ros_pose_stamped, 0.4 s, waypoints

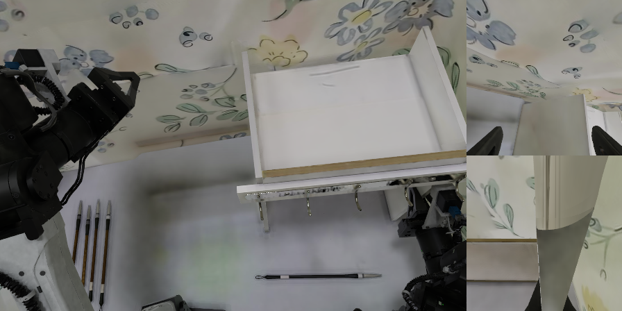R 277 -261 172, 98 11 -15, 11 -99 -1, 10. L 325 253 455, 83 -23 -51, 19 -74 64, 88. Camera 38 5 881, 40 14 -91, 5 -99 -13
right_pose: {position: {x: 0.2773, y: -0.2609, z: 0.1723}, orientation: {x: -0.756, y: -0.038, z: -0.652, w: 0.039}}
right_gripper: {position: 0.0101}
left_pose: {position: {x: 0.3254, y: 0.2533, z: 0.4548}, orientation: {x: 0.833, y: 0.248, z: 0.421, w: 0.260}}
left_gripper: {position: 0.0881}

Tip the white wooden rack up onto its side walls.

right_pose: {position: {x: 0.2745, y: -0.2582, z: 0.1636}, orientation: {x: -0.756, y: -0.033, z: -0.652, w: 0.046}}
right_gripper: {position: 0.0277}
left_gripper: {position: 0.0890}
